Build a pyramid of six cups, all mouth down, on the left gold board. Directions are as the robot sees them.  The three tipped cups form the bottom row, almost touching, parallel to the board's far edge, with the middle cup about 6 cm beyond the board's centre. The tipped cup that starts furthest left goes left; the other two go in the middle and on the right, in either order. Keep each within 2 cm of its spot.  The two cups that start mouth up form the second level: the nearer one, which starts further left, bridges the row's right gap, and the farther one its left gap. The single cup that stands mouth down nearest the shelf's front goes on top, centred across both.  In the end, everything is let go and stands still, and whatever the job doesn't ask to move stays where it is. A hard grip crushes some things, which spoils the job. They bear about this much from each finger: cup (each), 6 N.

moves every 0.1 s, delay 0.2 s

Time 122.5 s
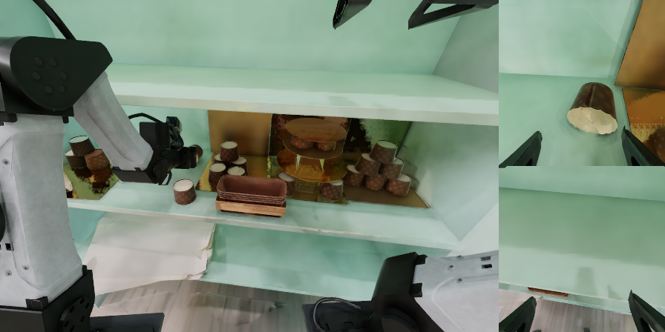C534 R537499326498554584600497505092 L447588396504539592600500496074

L506511515
L506511515
L504512513
L503509514500500498500
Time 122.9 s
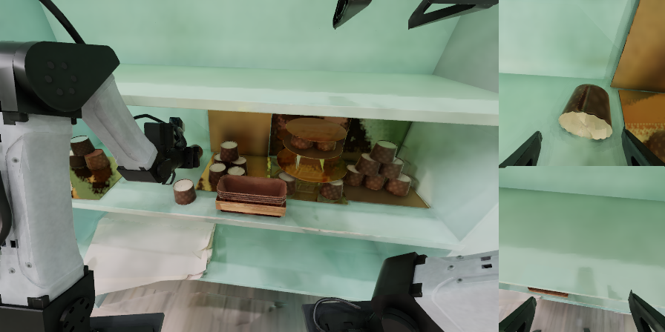C534 R537499326498554584600497505092 L448590398505539592600498495074

L502508515
L502507516
L502509513
L502508510500500500495
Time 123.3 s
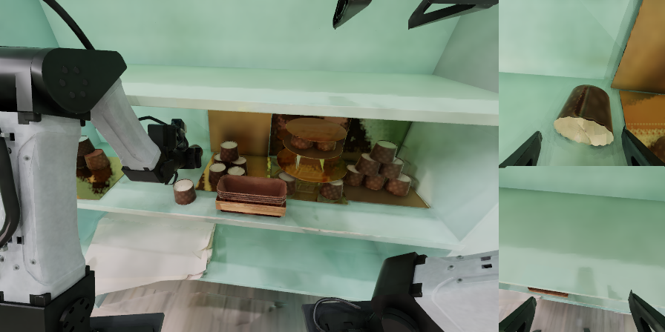C534 R537499326498554584600497505092 L449591400505539592600496496074

L502507509500500500495
L501506508
L500506508
L500506508
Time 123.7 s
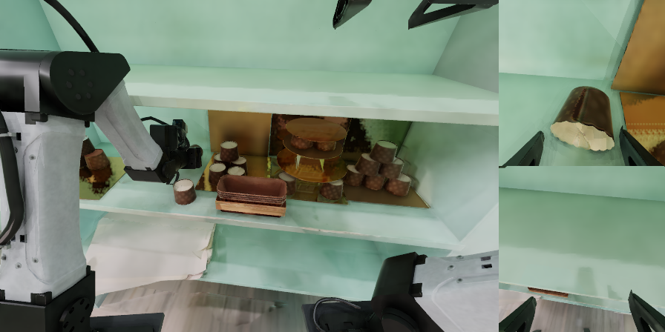C534 R537499326498554584600497505092 L449592401506539592600496496070

L500506507
L500505505
L500501503
L500499503
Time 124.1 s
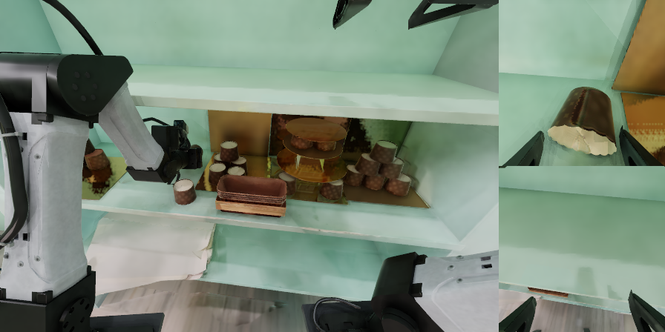C534 R537499326498554584600497505092 L449594402505540591600496496070

L500498502
hold
hold
hold
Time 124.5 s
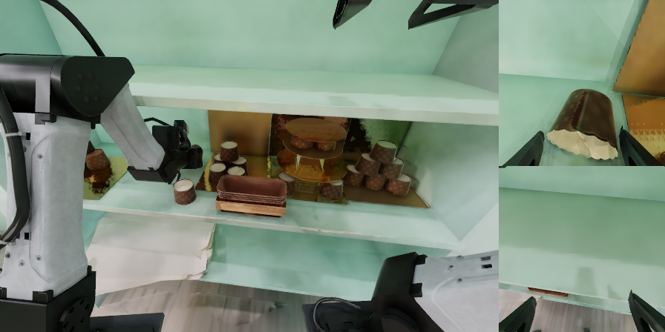C534 R537499326498554584600497505092 L449593403505539592600496496070

L500500500500500500493
L500500500500500500493
hold
hold
hold
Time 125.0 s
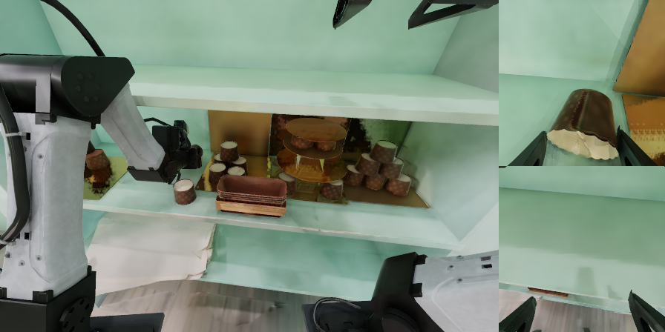C534 R537499326498554584600497505092 L449593403505539592600496496064

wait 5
L500495498501500500500
L500489497503500500500
L499479497505500500500
L500471496507500499500
L496462494508503500500
L492456491508505501500
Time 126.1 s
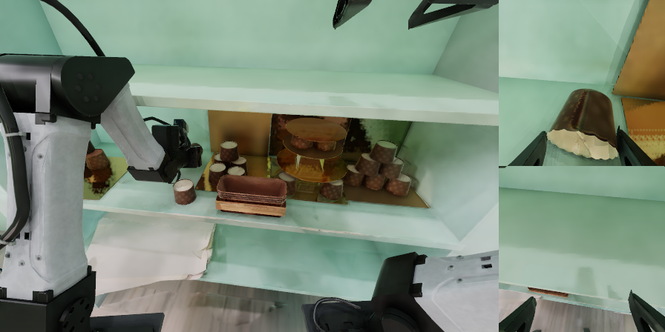C534 R537499326498554584600497505092 L449591403505536593600496496064

L485455493504511503500
L477458496501516506500
L475477488496520506500
L481487482495523506500
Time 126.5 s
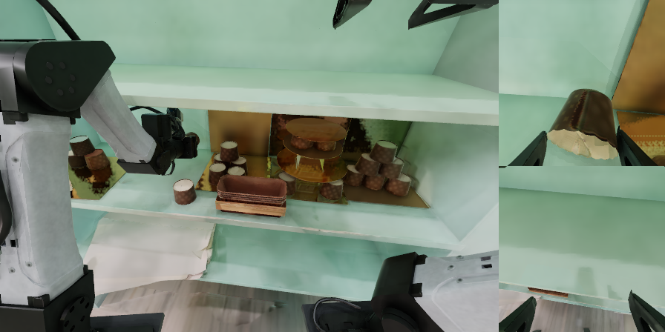C534 R537499326498554584600497505092 L444581402509535593600497492064

L492493481496521505500
L493494479497523504500
L489496476496524503500
L489489482499520502500
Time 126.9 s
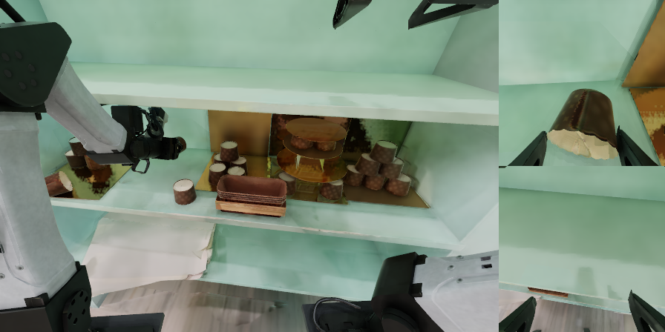C534 R537499326498554584600497505092 L436585397521547586597497477064

L488482482502521502500
L486481478503523502500
L489480482505520502500
L487478480507520501500
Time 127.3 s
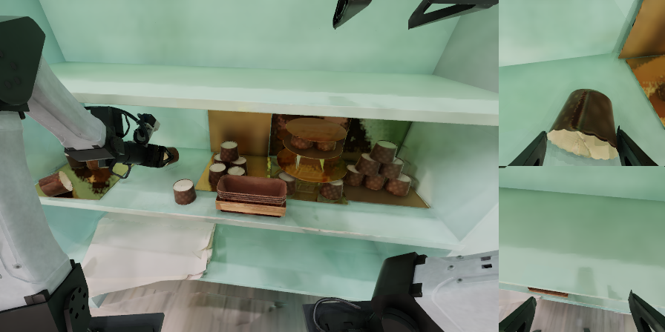C534 R537499326498554584600497505092 L429589389534556575593492463064

L487480476506521500500
L482482472507522500500
L478482473510521500500
L482484475511521500500
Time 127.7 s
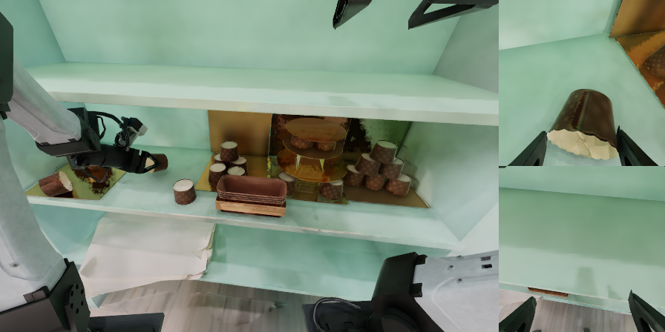C534 R537499326498554584600497505092 L421589381545559567587488451064

L484490476511520499500
L485492478512519499500
L485491479513517500500
L485490481513516501500
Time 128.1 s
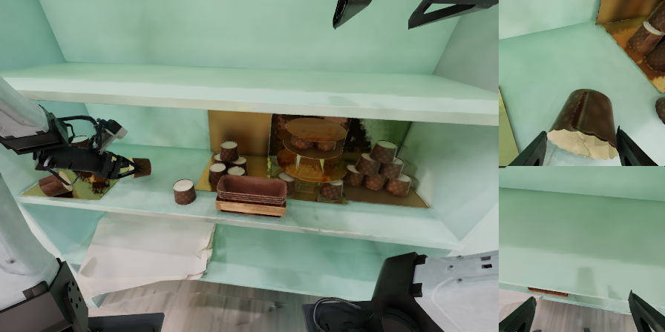C534 R537499326498554584600497505092 L414588371557558559578485439064

L485490482513515501500
L485492483512515501500
L486495482511515501500
L491495490512512502500
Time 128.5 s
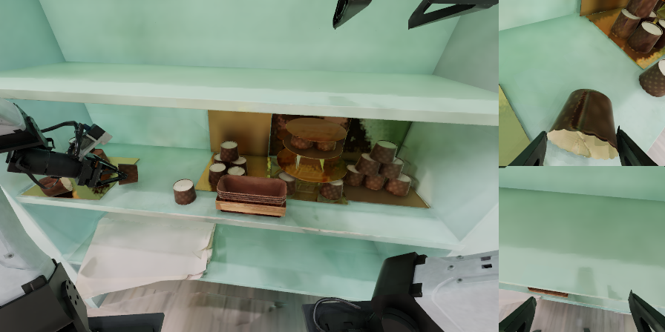C534 R537499326498554584600497505092 L409588364565556551569484429064

L493497490511511503500
L496497487507511501500
L494499486505510501500
L494504489505509502500
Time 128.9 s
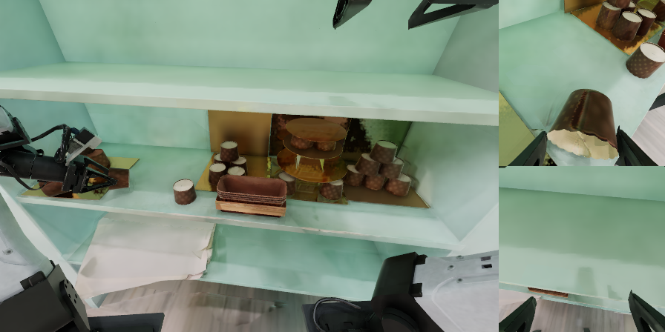C534 R537499326498554584600497505092 L407587359571554544560486421064

L497505492504508502500
L499505493502507501500
L499504493501505501500
L500505495502503500500
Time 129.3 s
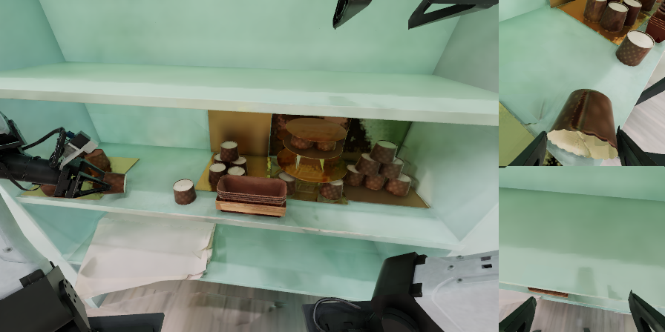C534 R537499326498554584600497505092 L405590356574555538553488416064

L500505496
L500504497
L500502498
hold
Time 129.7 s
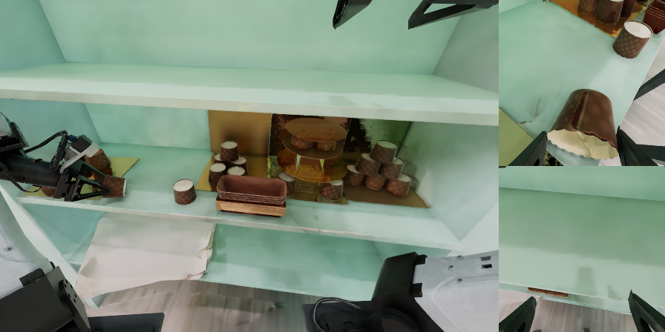C534 R537499326498554584600497505092 L405592356574557536550489414064

hold
hold
hold
hold
hold
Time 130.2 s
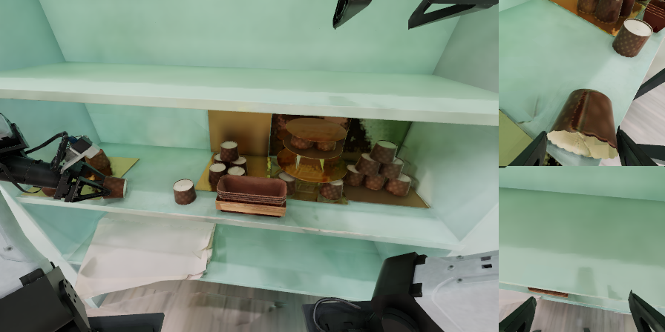C534 R537499326498554584600497505092 L405592355574557536550489414064

L502498499
L502498499
L503499499
L503499499
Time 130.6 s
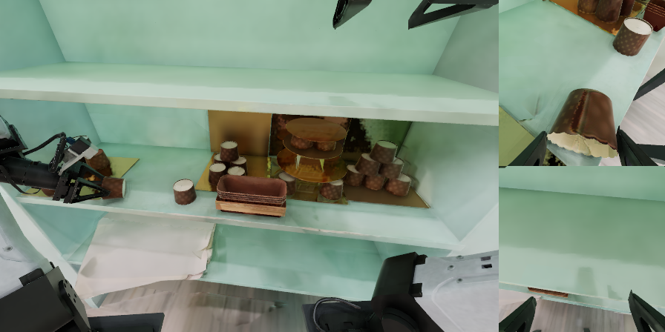C534 R537499326498554584600497505092 L404592355574556537550490414064

L503500499
hold
hold
hold
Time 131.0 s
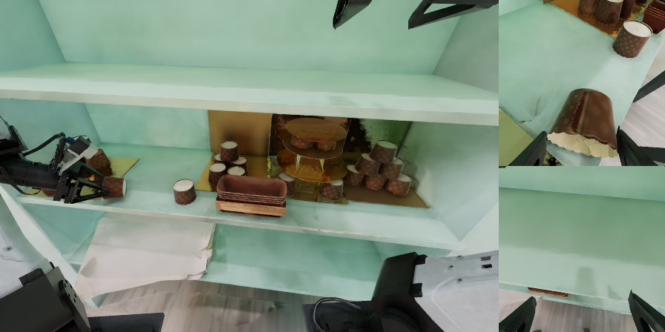C534 R537499326498554584600497505092 L405592355575555538550490414064

hold
hold
L500499500499500500513
L500499500499500500513
L500499500499500500507
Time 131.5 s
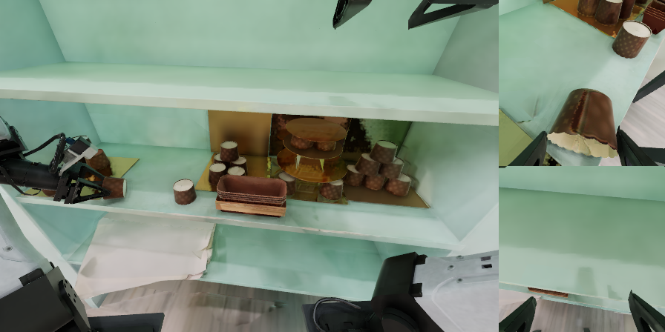C534 R537499326498554584600497505092 L405592355575555537550490414069

hold
hold
hold
L494496502501500502500
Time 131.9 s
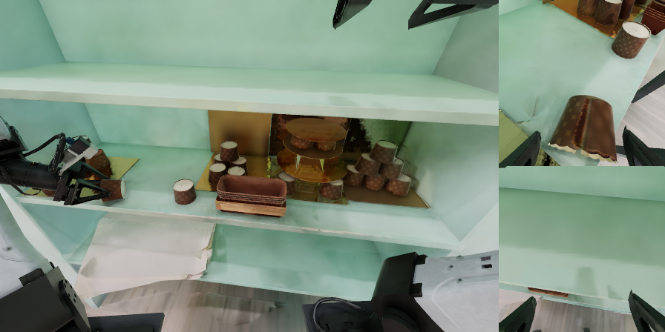C534 R537499326498554584600497505092 L405592355575554537550489414076

L490493503502501503500
L489494501501501502500
L489497498
L490493494502500504500
L490485492504501507500
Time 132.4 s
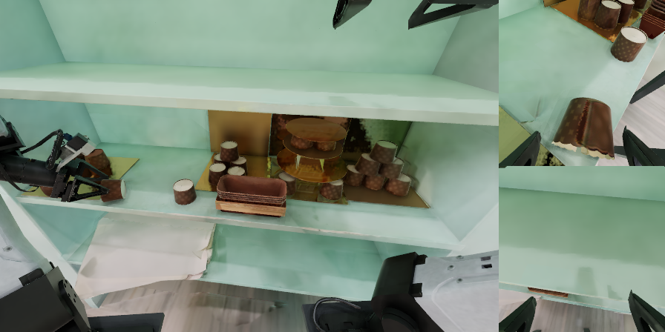C534 R537499326498554584600497505092 L404589355576554537551487415076

L492482490504500511500
L494479489506500515500
L496481487507499520500
L497485485506498521500
